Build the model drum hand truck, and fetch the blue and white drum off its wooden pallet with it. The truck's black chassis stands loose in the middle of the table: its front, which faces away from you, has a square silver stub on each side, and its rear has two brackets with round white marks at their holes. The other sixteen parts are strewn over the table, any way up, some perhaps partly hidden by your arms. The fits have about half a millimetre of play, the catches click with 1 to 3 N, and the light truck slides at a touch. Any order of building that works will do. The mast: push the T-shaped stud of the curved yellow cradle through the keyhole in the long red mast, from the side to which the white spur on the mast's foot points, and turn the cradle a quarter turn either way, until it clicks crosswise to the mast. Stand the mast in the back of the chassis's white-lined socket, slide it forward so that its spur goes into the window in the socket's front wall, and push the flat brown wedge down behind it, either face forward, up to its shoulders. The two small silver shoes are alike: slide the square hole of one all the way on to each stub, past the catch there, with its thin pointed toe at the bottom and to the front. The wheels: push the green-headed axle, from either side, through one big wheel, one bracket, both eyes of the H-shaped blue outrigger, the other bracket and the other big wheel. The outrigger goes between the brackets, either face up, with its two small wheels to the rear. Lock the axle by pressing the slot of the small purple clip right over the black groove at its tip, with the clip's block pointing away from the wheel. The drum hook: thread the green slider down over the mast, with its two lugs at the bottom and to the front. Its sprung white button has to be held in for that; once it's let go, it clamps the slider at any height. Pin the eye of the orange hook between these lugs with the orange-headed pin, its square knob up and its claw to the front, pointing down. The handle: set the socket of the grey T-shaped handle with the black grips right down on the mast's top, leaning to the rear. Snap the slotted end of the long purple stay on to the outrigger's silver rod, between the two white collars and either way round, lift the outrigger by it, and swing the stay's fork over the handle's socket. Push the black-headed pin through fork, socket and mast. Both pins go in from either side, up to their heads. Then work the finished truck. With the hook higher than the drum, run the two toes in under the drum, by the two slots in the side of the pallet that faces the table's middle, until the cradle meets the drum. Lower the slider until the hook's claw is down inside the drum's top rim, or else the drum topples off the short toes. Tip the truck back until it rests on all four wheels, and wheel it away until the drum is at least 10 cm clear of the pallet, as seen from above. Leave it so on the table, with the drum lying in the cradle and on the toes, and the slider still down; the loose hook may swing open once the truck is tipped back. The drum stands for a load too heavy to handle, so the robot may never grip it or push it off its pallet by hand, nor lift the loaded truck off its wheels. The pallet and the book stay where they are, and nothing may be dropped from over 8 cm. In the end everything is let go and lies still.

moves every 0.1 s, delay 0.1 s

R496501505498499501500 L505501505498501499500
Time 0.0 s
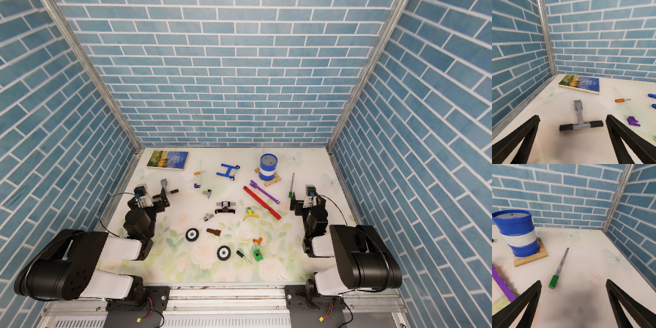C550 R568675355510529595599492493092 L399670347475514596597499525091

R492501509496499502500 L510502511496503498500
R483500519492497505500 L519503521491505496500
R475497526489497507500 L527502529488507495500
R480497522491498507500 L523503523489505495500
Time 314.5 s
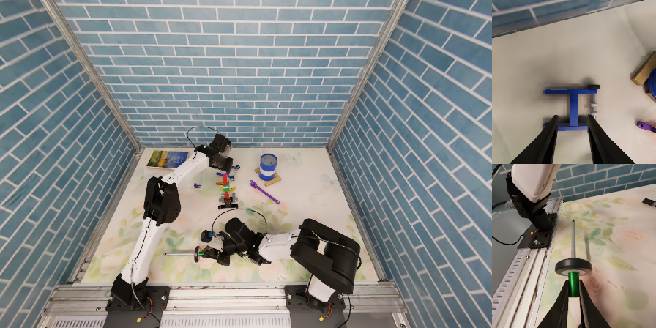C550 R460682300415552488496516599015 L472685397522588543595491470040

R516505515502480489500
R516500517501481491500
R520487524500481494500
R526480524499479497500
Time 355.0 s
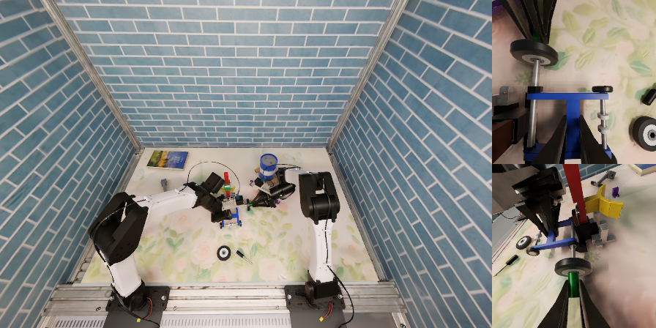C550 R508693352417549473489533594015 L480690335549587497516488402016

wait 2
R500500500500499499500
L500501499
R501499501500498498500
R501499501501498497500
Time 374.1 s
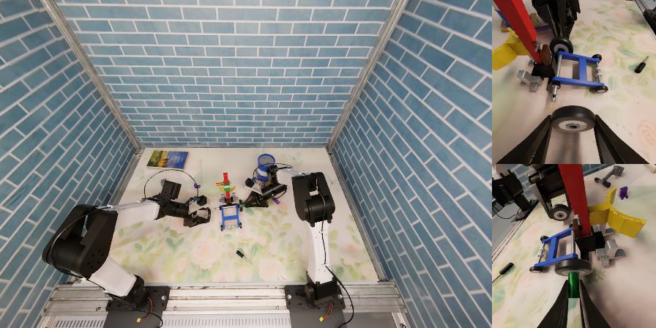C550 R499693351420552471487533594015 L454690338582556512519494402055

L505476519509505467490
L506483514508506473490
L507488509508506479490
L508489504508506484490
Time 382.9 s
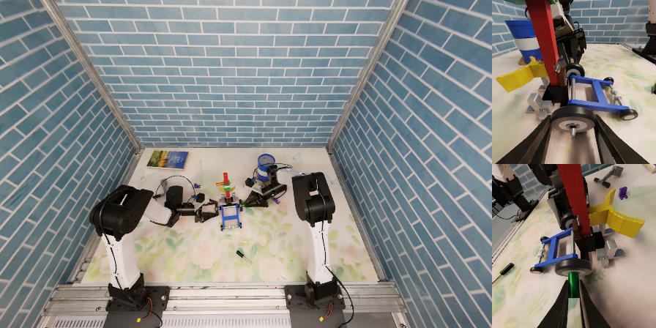C550 R499692351420552471488533594015 L465694345595527514516497401055

R494498497500499502500 L510496501
R495498498 L508496501
R495498498 L508496500
R498499499 L505497501
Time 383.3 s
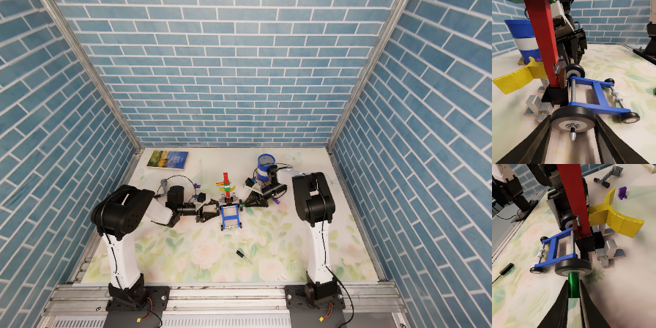C550 R499692351420552471488533594015 L465694345595527514516496401055

R500500500500500501500 L502497501502501500500
R501500500 L500498501
R500501499500500500500 L499498501501501500500
L499499501
L499499501
L499498501
L499498501
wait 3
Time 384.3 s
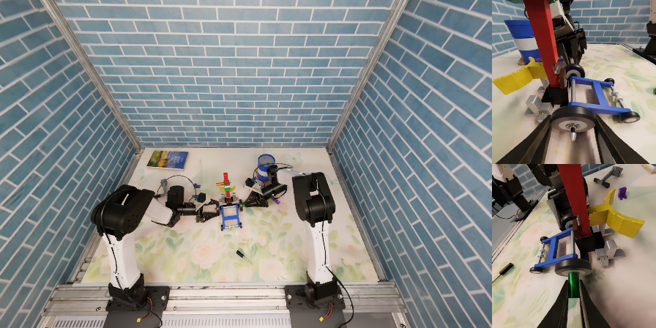C550 R499692351420552471488533594015 L465694345595527514515497401055

hold
hold
hold
hold
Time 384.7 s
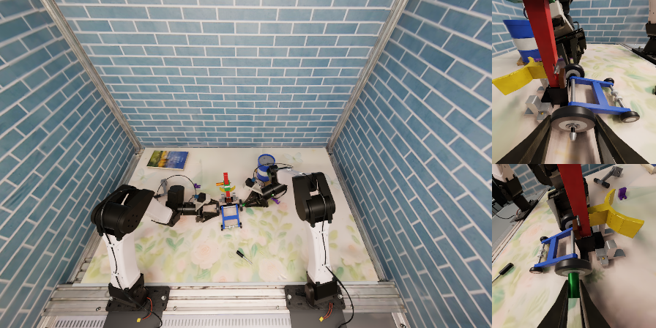C550 R499692351420552471488533594015 L465694345595527513515497401055

L500499500500500500514
hold
hold
L500498502502499500495
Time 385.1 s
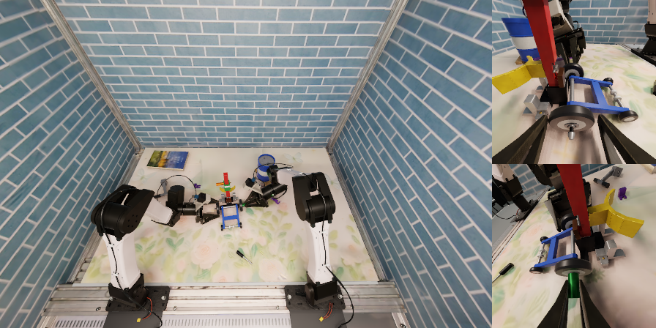C550 R499692351420552471488533594015 L465695345595528513514495401068

L500498502502499500495
L500498502
L500498502
L500498502
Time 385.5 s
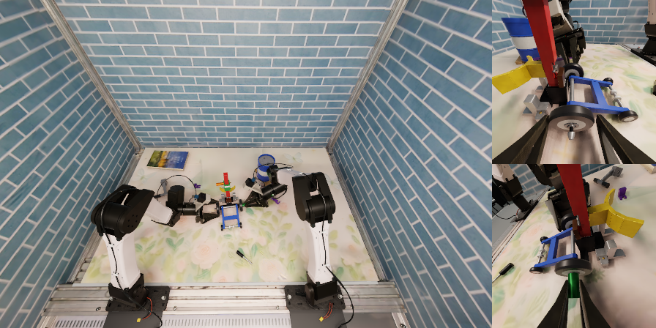C550 R499692351420552471488533594015 L465694345595527513514496401064

L500498502
hold
hold
hold
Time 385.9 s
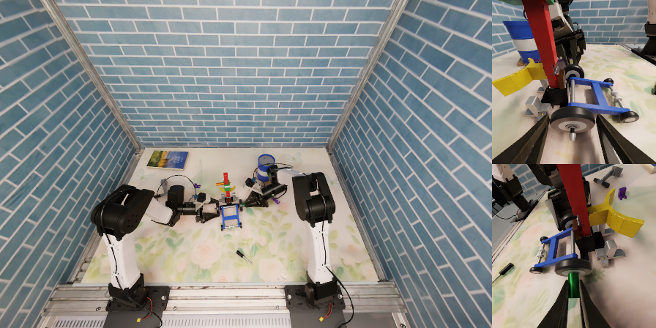C550 R499692351420552471488533594015 L466694345595527513514497401064

hold
hold
L496502500
L493503499
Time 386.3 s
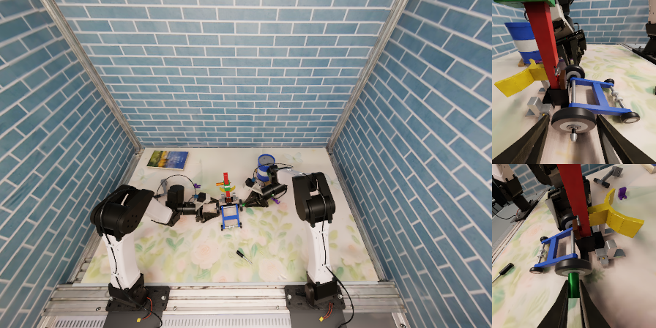C550 R499692351420552471488533594015 L465694345595527514515498401064

L486504498
L478505497498499500500
L475504496494498500500
L478502494490497499500
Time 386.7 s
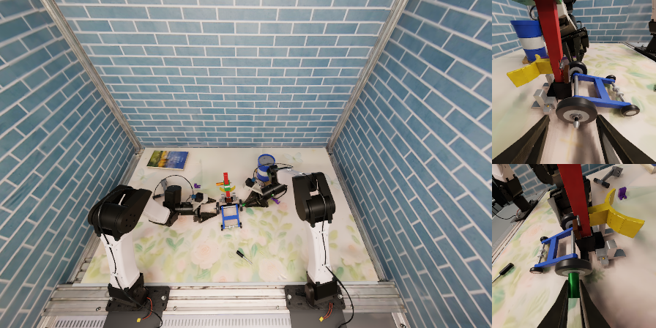C550 R499692351420552471488533594015 L459695346594529518520496402064

L485498496485495499500
L491495497480493499500
L495494499476491499500
L495495501473488500500
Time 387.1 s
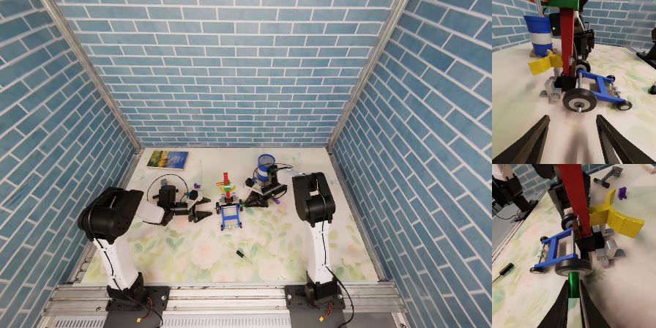C550 R499692351420552471488533594015 L456691346593530520526483405064

L495498502471486501500
L494500503470485501500
L494501503470485502500
L494501504470485502500
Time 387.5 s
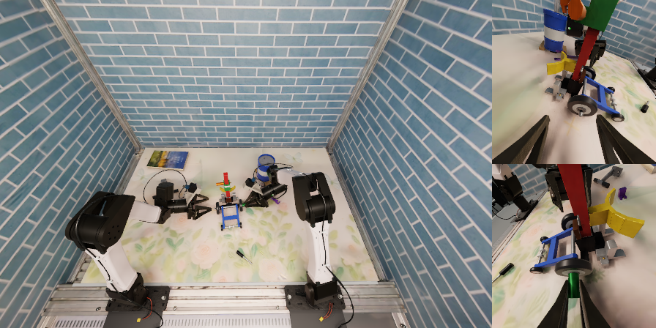C550 R499692351420552471488533594015 L455689346590535525537465414064

L495499505470485502500
L495497508471485501500
L496496508472485501500
L496497506471485501500
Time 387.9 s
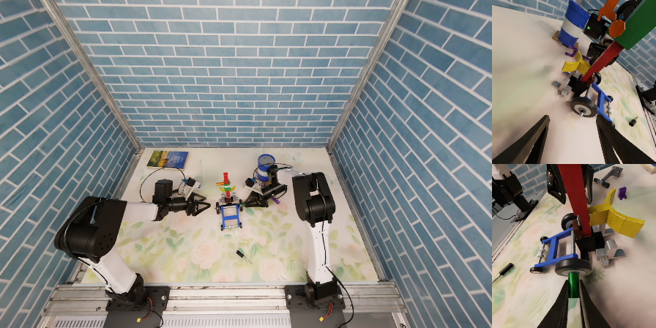C550 R499692351420552471488533594015 L453686348586542529549446432064

L496496505471485502500
L497495505472485502500
L497495505472485502500
L496496504472485502500
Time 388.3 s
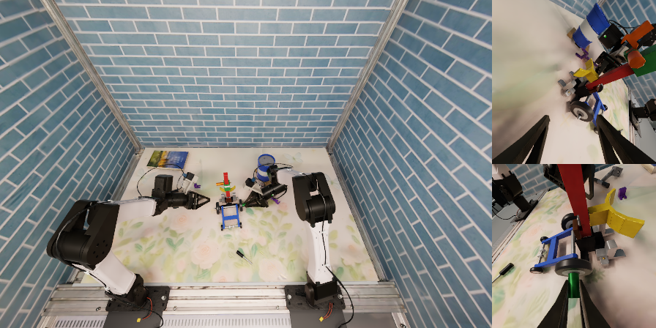C550 R499692351420552471488533594015 L452683349581551530559431458064

L496497504471485502500
L496496503471485502500
L496496502471485502500
L496496501471485502500
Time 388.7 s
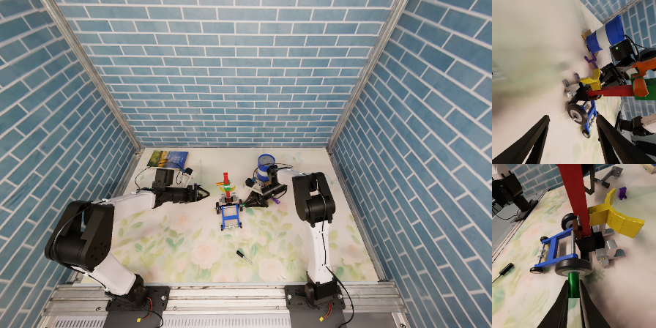C550 R499692351420552471488533594015 L451680351577557529563425481064

L495497501472485502500
L495498501472484502500
L494503502473483502500
L492509503473482503500
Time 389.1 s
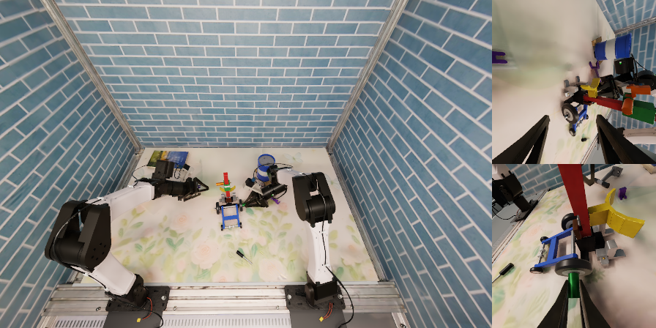C550 R499692351420552471488533594015 L450674353572564527564424510064

L491514504474480504500
L489518506475479505500
L489519507476478505495
L489518509477478505495
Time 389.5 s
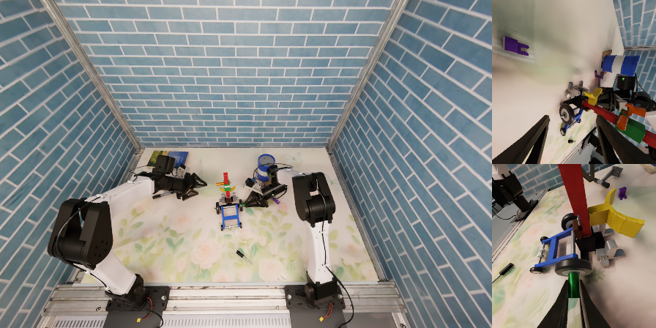C550 R499692351420552471488533594015 L448675356564571528561430537061

L489517510477477505495
L488517509477477505500
L488517508477477505495
L488518507477478505500
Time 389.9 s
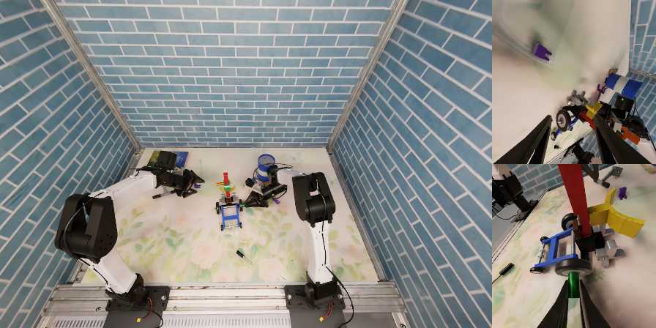C550 R499692351420552471488533594015 L446676359557577529554438557056

L487519507477477506495
L485519507477477506500
L485519506477477506500
L485519505477477506500
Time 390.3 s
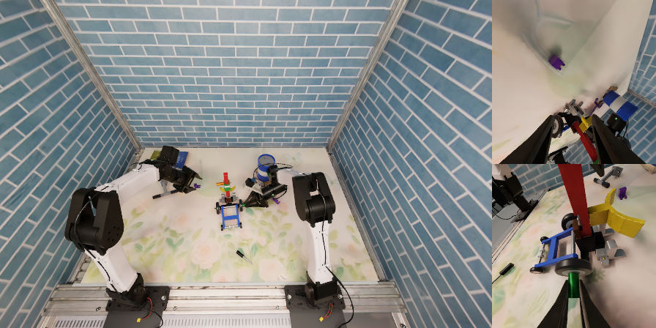C550 R499692351420552471488533594015 L444676364549583528541450576052

L485520504476477506495
L485520502476476506495
L485520501475476506495
L484520500475476506500
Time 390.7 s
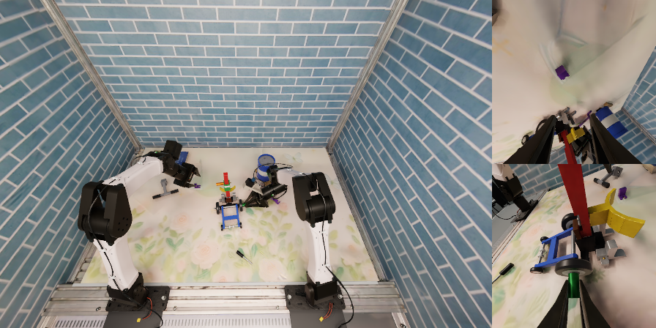C550 R499692351420552471488533594015 L442677370541588524524464590046

L484520499476477506495
L484520496477479506500
L484520493479482505500
L485519492480484505500
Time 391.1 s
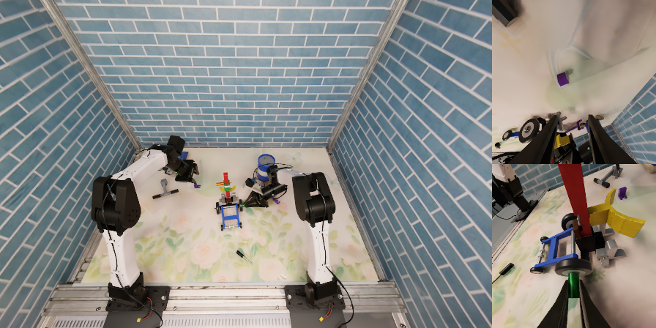C550 R499692351420552471488533594015 L441678374535592518506479598042

L485518492480485505500
L485518493481485505500
L487517491484489504500
L487518488484490504500
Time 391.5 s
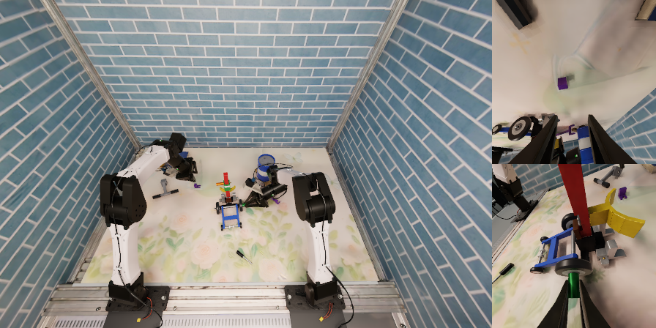C550 R499692351420552471488533594015 L440679376532594515496486599042

L488517489485491504500
L490516490487493503500
L491516489488495503500
L491515487489497503500
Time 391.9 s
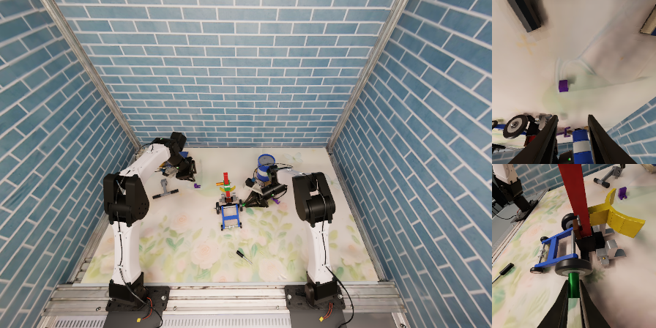C550 R499692351420552471488533594015 L439679377530595512490491599042

L492515489490498503500
L492515490491498502500
L492515490491498502500
L493514490492498502500
